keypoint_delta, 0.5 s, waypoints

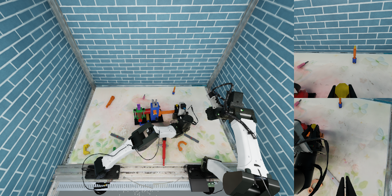R 356 605 398, -15 79 60, 97 0 23, 0. L 216 721 523, -12 2 99, 99 1 12, 18. Camera 861, 0 77 64, 100 1 0

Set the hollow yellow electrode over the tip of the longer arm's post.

R500500500500500500500500500 L499508497485501498520501503
